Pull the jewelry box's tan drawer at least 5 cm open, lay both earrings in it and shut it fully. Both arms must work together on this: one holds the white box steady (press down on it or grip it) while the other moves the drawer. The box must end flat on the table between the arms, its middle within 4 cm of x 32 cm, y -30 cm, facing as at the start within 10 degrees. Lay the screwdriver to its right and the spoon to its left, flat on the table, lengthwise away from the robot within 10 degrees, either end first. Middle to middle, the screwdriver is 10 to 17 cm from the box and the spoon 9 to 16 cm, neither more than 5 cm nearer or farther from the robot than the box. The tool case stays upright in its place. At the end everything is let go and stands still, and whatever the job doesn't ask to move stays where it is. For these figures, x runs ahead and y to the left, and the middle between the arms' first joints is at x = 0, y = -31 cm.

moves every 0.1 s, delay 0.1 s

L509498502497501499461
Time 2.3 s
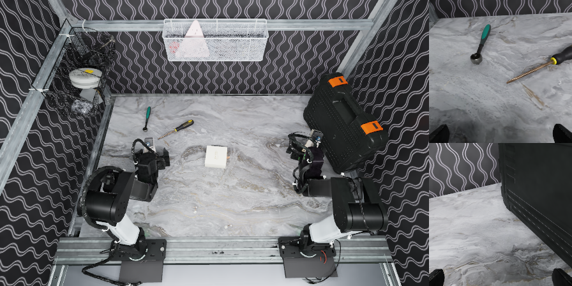C559 R597710378524530592596509472094 L436722374487541590599507510093

L518497505495501499461
L529493508492502498473
L532488511491501498493
L532489510489499498500
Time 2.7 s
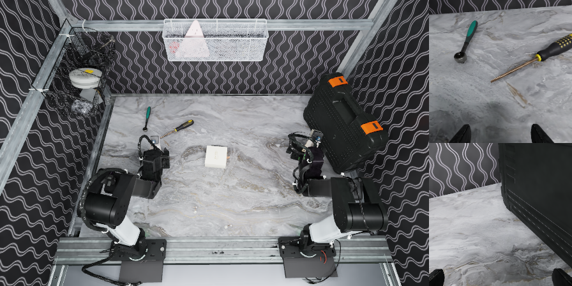C559 R597710378524530592596509472094 L445720377493547588600507504054

L532495507486498499500
L534500505483498499500
L535502505482499500500
L537505505480499500500
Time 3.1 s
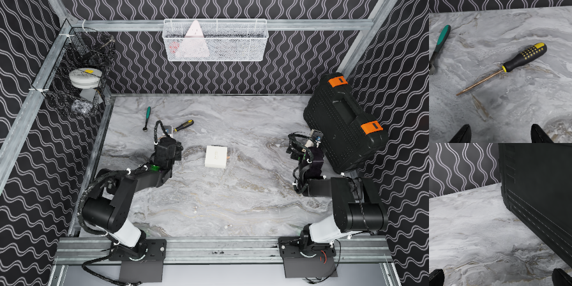C559 R597710378524530592596509472094 L459715382498555583600504500054

L538511504479499501500
L540513503477499502500
L541513503477500502500
L543513503477500502500
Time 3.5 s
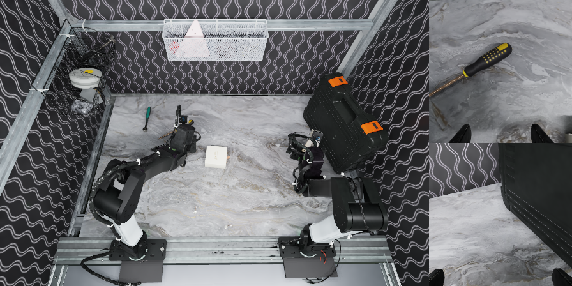C559 R597710378524530592596509472094 L476715387501569573600502496054

L544514501477501502500
L544517499476502502500
L542518498476502502500
L537519496477502503500
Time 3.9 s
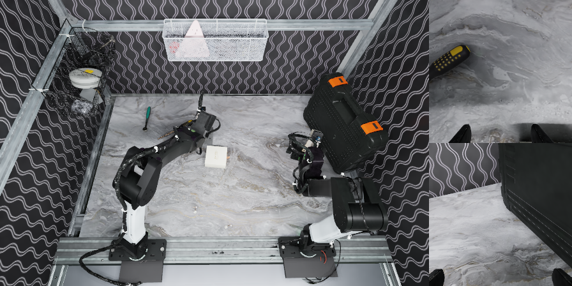C559 R597710378524530592596509472094 L493716393504580560600501492054

L534519495478502503500
L526518492481501503500
L519516490483501503500
L507513487487500504500
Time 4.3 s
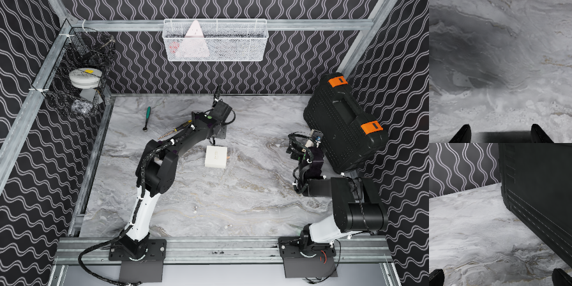C559 R597710378524530592596509472094 L505719396506588547599499488054

L500510488491499503500
L497508489494499503500
L497506492495499502500
L498505494496499502500
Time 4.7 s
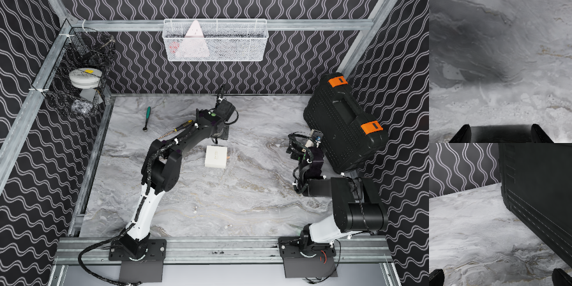C559 R597710378524530592596509472094 L505720394505590542599500488054

L499504495497499501500
L500504497
L500503498
L501502499
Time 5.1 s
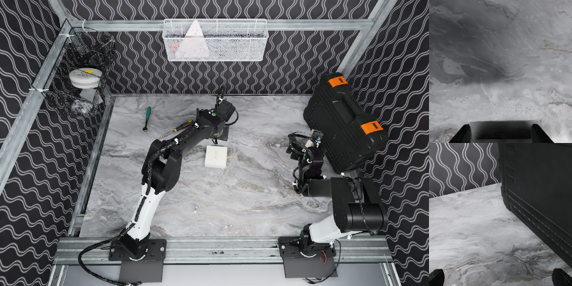C559 R597710378524530592596509472094 L505721393504592540599501489054

hold
hold
hold
hold
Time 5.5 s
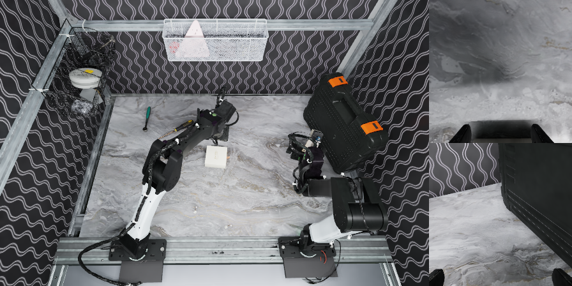C559 R597710378524530592596509472094 L505722392503592540599501489054

hold
L501507501
L502515502
L502525502
L501535500
L499536499
L500530500
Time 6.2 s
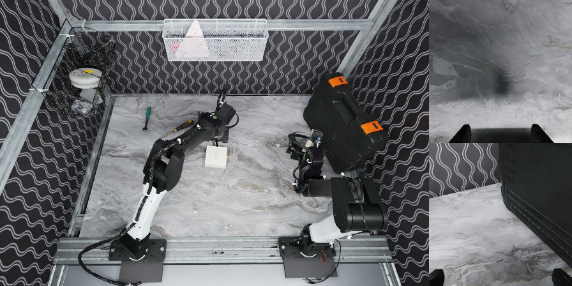C559 R597710378524530592596509472094 L505729392503592539599501489054

L501517498
L500509495
L500505491
L500499489501500500500
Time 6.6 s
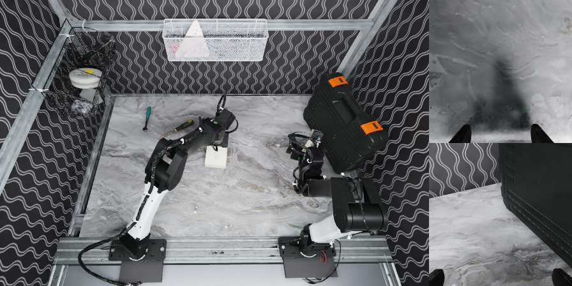C559 R597710378524530592596509472094 L505735391503592539599501489054

L501496484498500500500
L503495478495501501500
L504496469492501502500
L504497462489501502500
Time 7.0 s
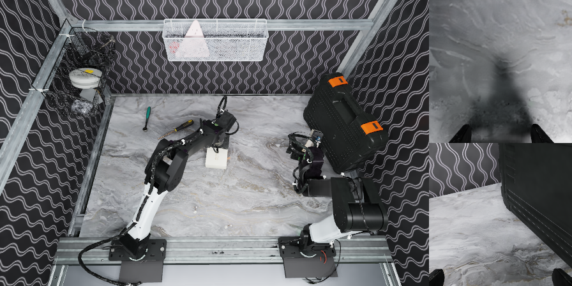C559 R597710378524530592596509472094 L506734389503592538599501489054

L503497460487500502500
L502497461487500502500
L499497466488500502500
L498497471490500501500
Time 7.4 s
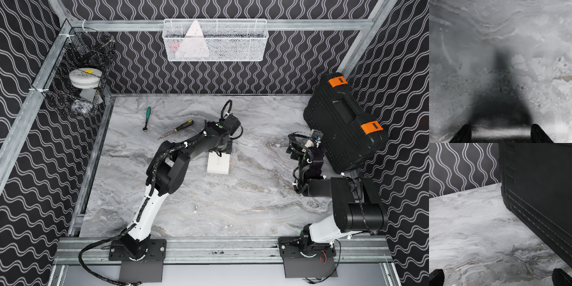C559 R597710378524530592596509472094 L509734381503595530599501489054

L497496476492500501500
L496496480494500501500
R490501497499493500460 L496492489495500501500
R480502494498486500460 L497489497496500501500
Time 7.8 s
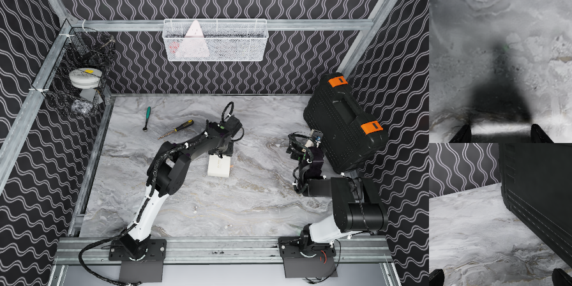C559 R597710378524530592596509472081 L509734378503597526599500489054

R464504489496474499461 L497476498496501501500
R452502485495465498481 L498467502
R442504483494457497493 L493467493498504502469
R436508481493453496500 L488469485497508503469
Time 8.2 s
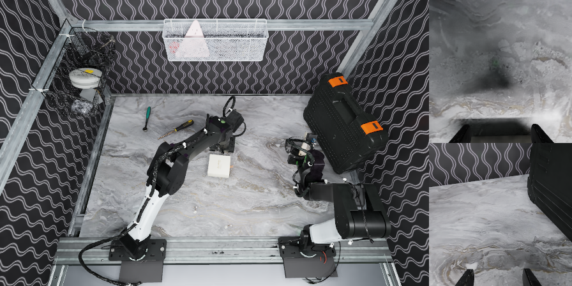C559 R586711375498534594600508499042 L512725380505596526599498489043

R429515477492447495500 L481477469497519504480
R423519474492443494500 L478475459499527502500
R419518473494440493500 L479479453501534500500
R416519473496438493500 L485485459504537497500
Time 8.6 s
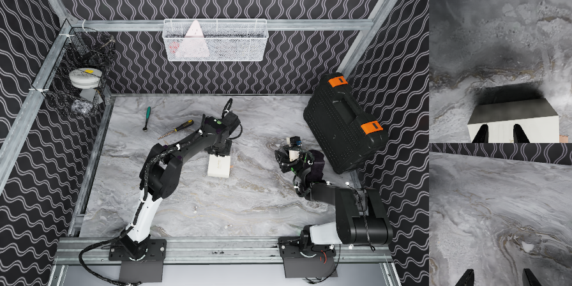C559 R566716369456543578588506547042 L503722367503598518595502470024

R415524470496437492500 L493492470504533496500
R418527467497438492500 L497498478504528496500
R429525468498445493500 L503496490504519496500
R439524468499451494500 L503494496504512497500
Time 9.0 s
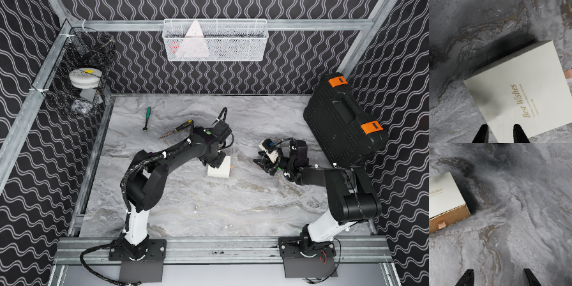C559 R540724364423551539546502589042 L500723358510598516584501446024

R457519471499463496500 L504491500504507497500
R469515474498471498500 L502490500504504497500
R484508480498482500500 L500491499503503498500
R492503485498489501500 L500491498503502498500
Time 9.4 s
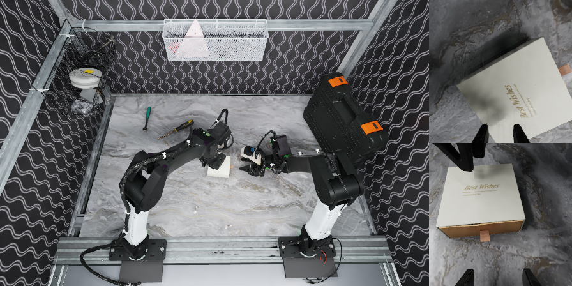C559 R529730359418555514517500599042 L501722358511598518582501442024

R496500489497493501500 L500492498502502498500
R496498491497495502500 L500495499
R496498493497496502500
R496497493497497502500 L499502499
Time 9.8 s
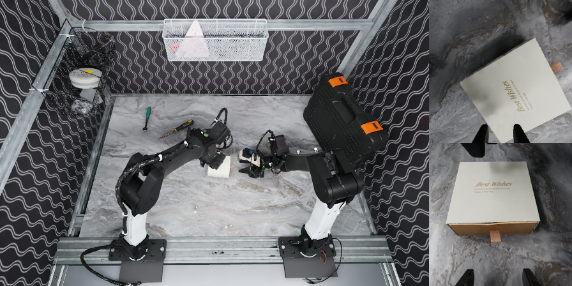C559 R529730357418556512514500599042 L501720358514597520580501441024

R496498495497497502500 L499502499
R497499497498498502500
R499499498
hold
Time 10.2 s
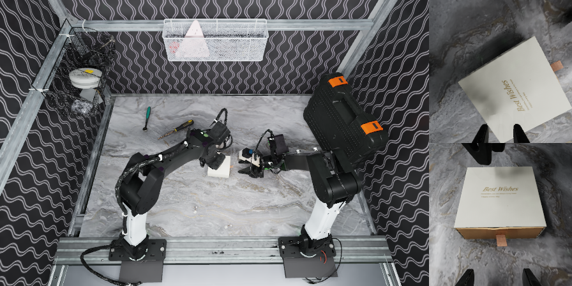C559 R528729356416554508511502599042 L501720358514597519580501440024

hold
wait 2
R494504503 L501509504
R487507507 L503518507
R481508508 L503523506
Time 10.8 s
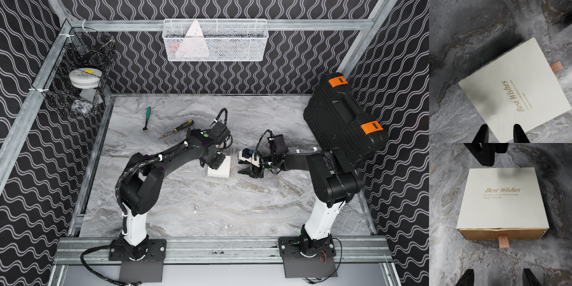C559 R527730356416554507510503599042 L502720358515597520580500440024

R480505511 L503528504
R483501512502503499500 L500528501
R486499512503504499500 L500524500
R492500511502505498500 L500518500
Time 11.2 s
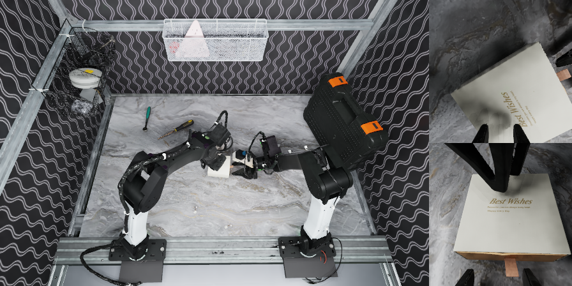C559 R520732356415553504507504600042 L502725359515597520580500440024

R496501510502505498500 L500514500
R500501510501505498491 L500512500
R501502509501504498491 L500512500
R501502508501504498481 L499512499
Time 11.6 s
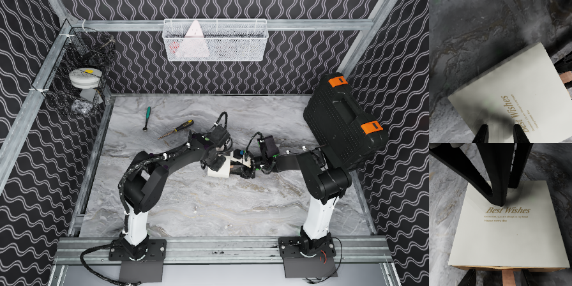C559 R519731356415553506509503600034 L502726359515597521580500440024

R501502508501503498486 L499512499
R500502507501503499480 L499510499
R500501505501502499487 L499508499
R500500502501501500485 L499508499
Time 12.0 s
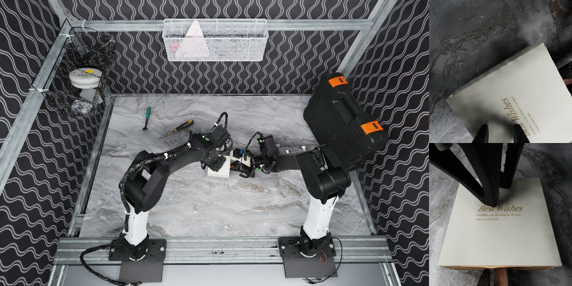C559 R519732358416554509511502599010 L502727359515597521580500440024

R500501500500500500491 L499508499
R508501499500500500491 L499507499
R517501498500500500491 L499507499
R528501495 L499507499
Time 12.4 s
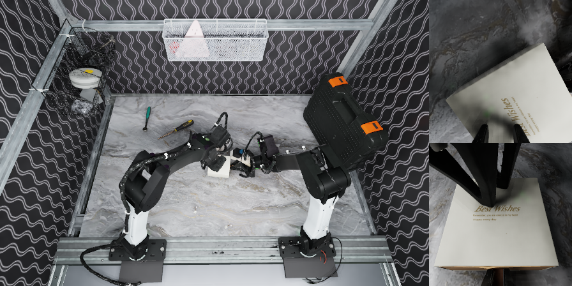C559 R520732358416554508511502599009 L502727359515597521580500440024

R538501493 L499507499
R544501492 L499507499
R545500492 L499507499
R538500493 L499507499
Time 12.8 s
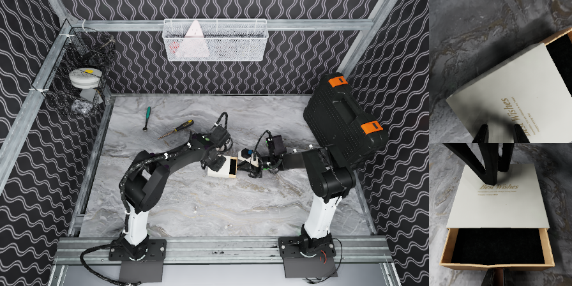C559 R530732357415552507510503599009 L502727359515597521580500440024

R532500493 L499507499
R521500495501501497492 L499507499
R514499496501501497492 L499507499
R511499496501501497520 L499504499
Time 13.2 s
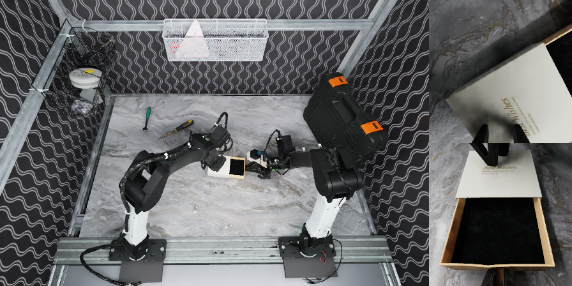C559 R535732356415552507510503599009 L502727359515597521580500440024

R511499497501501497520 L500501500
R514492497501501498516 L500494500
R513483495 L500487500
R513470492501499498500 L497475502
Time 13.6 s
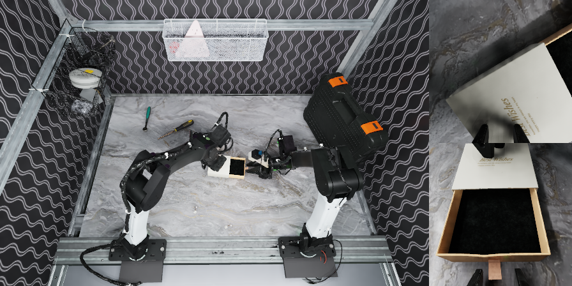C559 R538732356416554508512504599028 L503727359514597520580501440024

R512461490502499497500 L494464504500498500500
R504464477501499491500 L480462513502495499500
R496474464499500485500 L466465522503492498500
R488486449495502478500 L447468532504489498500
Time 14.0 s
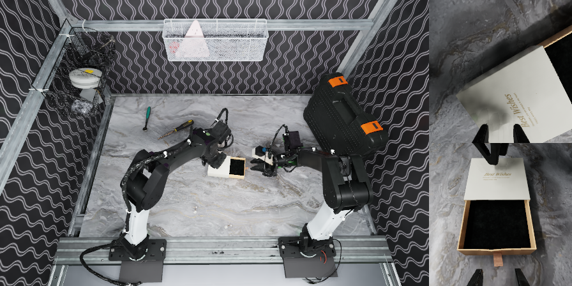C559 R540721354420559512513497599028 L499723362512598518582500443024

R483495438492503473500 L439465539506487497500
R486502439491506471500 L436465541508487496500
R492505445491509471500 L436466541508488496500
R496510450491511471500 L438470541508489496500
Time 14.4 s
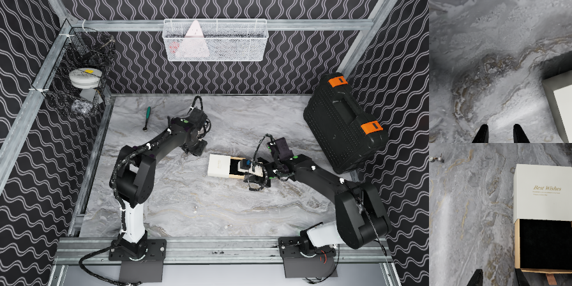C559 R529717335436577507508498600028 L477721375509597521591501458024

R499513453491512471500 L440472543509489496500
R499513456493512471500 L442477546510489496500
R498509460495511472500 L443485547510489497500
R495508461497511473500 L442496547509489498500
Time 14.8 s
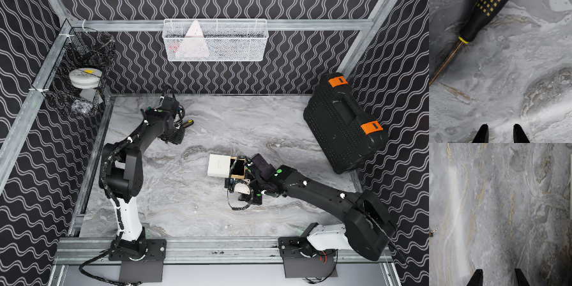C559 R524721318460592503511502599028 L456718388508596528596500473024

R495512460496511472500 L441500547509488498500
R496516458496511471500 L441500549509488498500
R496514460496511471500 L441499550510488499500
R500510469498510476500 L448496547511490499500
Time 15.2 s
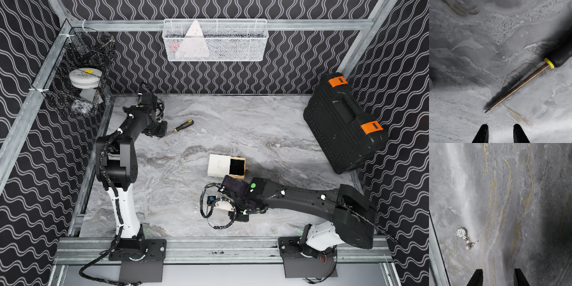C559 R517725304485599500514502599028 L435725400504595531599500488024

R505506478499509481500 L455495541510491500500
R511501489500508487500 L468491532509494500500
R513498496500506491500 L477487527508496500500
R512497500500503494500 L487483518507498500500
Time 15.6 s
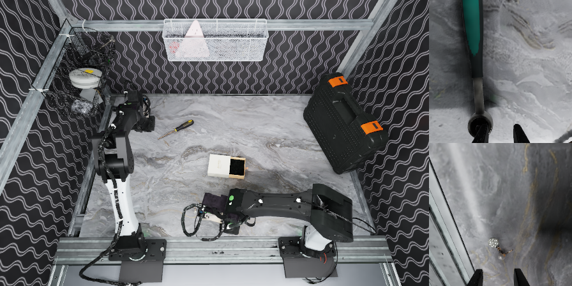C559 R515728298498600499521501598028 L423730409502594535600500496024

R510497501500502496500 L492482514506499500500
R509497501500500497500 L494484509505499500500
R508497501500500497500 L496483509505499500500
R507497501 L496483509505499500500
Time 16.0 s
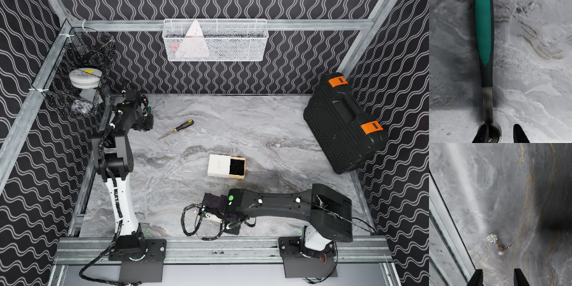C559 R516728297500600499522501597028 L422730410501593536600500497024

R504497501 L496483508505499500500
R502498501 L496484507504499500500
L497487505503500500500
L499489503
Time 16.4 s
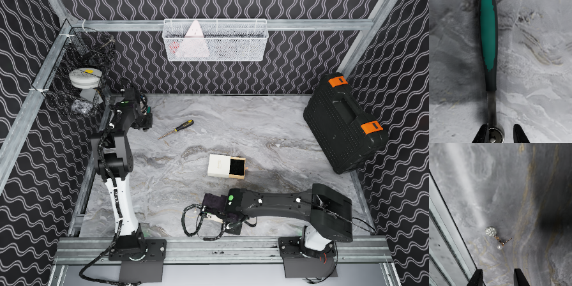C559 R518727297502600499522501597028 L421727412501592539600500497024

L500493501
L501496499
L501496499
L500496499
L500496499
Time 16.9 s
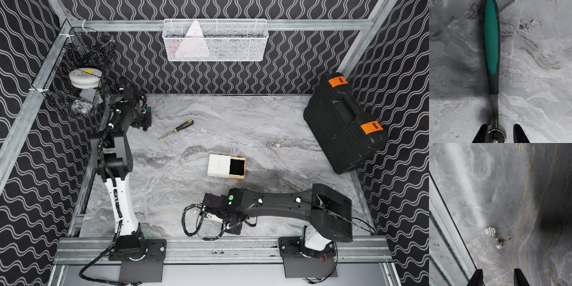C559 R518727298502600499522501597028 L421727412501592539600500497024

L500496499
L500496499
L500496500
L500496500
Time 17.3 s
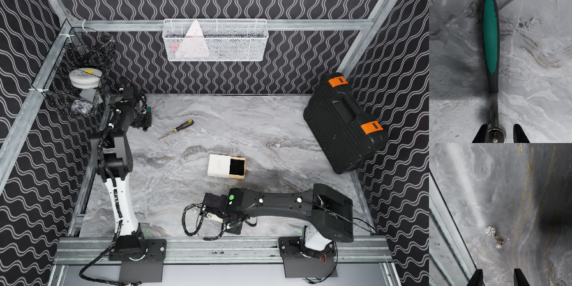C559 R518727298502600499522501598028 L421727412501592539600500497024

L500496500
L500497501
hold
hold
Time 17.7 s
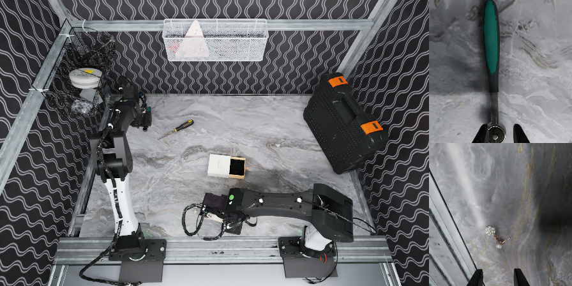C559 R518727298502600499522501598028 L421725412501592540600500497024

hold
R500509499500504500500 L498507505500498500500
R501518499500507500500 L495514509500497500500
R503525499500508499500 L494522512500497500500
R504530499500508499500 L494534513498497500500
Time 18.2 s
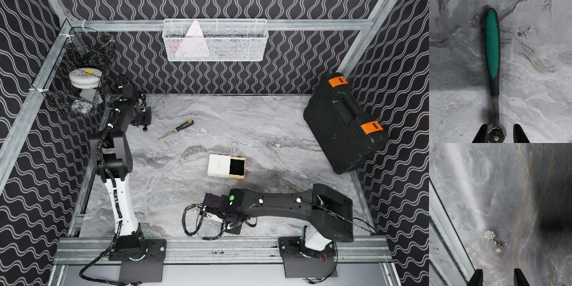C559 R518729298500600499525501597028 L421723415501591542600500497024

R501527499500507499500 L496542510497497500500
R501525500500505498500 L497542507496497500500
R500518500500504498500 L498532504497497500500
R501513500500503498500 L498523504
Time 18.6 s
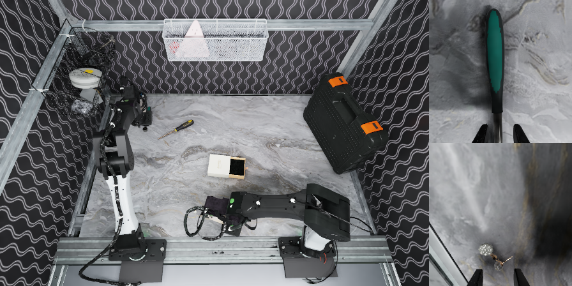C559 R517734298499600500528501596028 L420730416501592540600500498024

R503511499499502497493 L498518504499498500494
R505511498499502497492 L498518503499498500494
R506511498499502496489 L498520502
R506511498499502496493 L498521501
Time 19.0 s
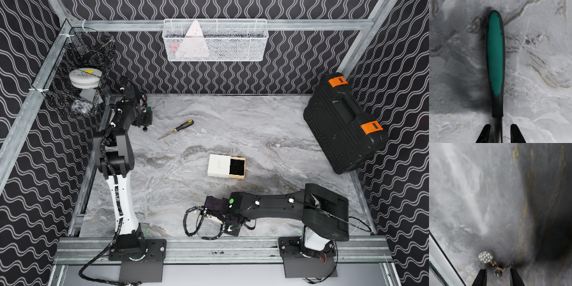C559 R517735298499600500529500596018 L420730417501591542600500498019

R506509498499502497491 L498519500498498500481
R504505499500501498494 L499514499498499500481
R503504498499501499494 L500498495499499500492
R503504498 L500490490499500500492
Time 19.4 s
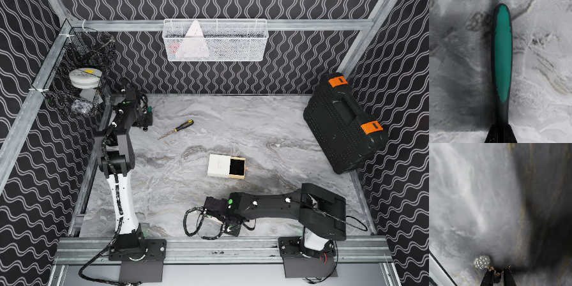C559 R517736298501600500530499595010 L420733418500591541600500500008

R503495498 L504481482499500500492
R503486498 L508473473
R503474503499503499500 L521470459
R504462508499507499500 L533467453
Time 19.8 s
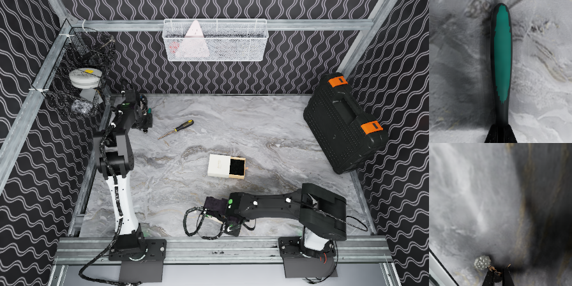C559 R519735298502600500531499595007 L421732411501593538600499501008

R503452525500519501500 L544466449
R503447539500528502500 L552465451505501501492
R508454553500539501500 L553469452507500501492
R512464558499546500500 L549471453507499501492
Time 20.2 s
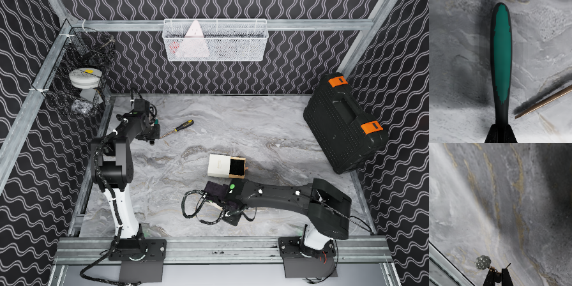C559 R518723311500600500555499584007 L436728391501594534600499498008

R514474561499550499500 L545477453508497501492
R514483562498553498500 L545481453507496501492
R512490561498553499500 L545486451507496501492
R510493560498552500500 L545490451507496500492
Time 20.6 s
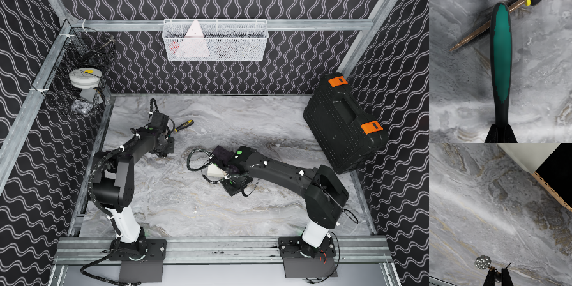C559 R522718333501600500591499542007 L453726373501594534600500497008

R508499551498546500500 L543494451507495500492
R505503543499540500500 L541496452507495500492
R503505528499529500500 L535496459507494500492
R501503520499522501500 L529495465506494500492
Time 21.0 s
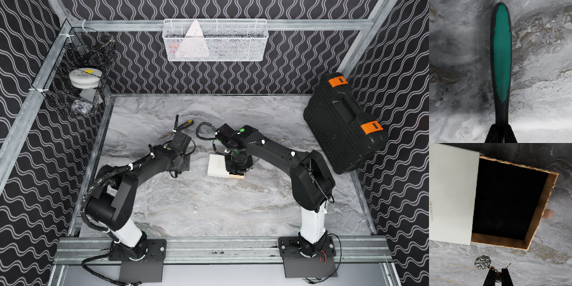C559 R525720348502600499600499503007 L467728357501594535600501495008

R499498511500513501500 L518493476506493499492
R497494507501507502500 L511492484506493500492
R496493504501503502500 L502491492506494500492
R496492503 L498490498506496501492
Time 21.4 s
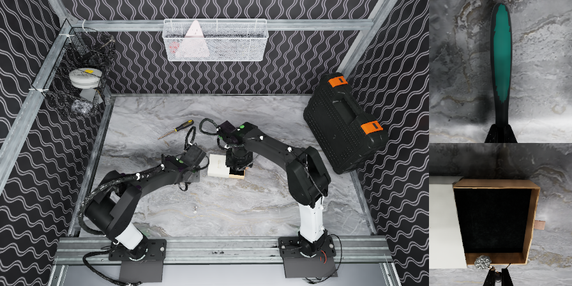C559 R526722351502600498599498489007 L476730348500593536600501498008

R496493503 L495490500505497501492
R496492503 L496490500505498501492
R497493503 L497490500505499501492
R498495501 L497490500504500501492
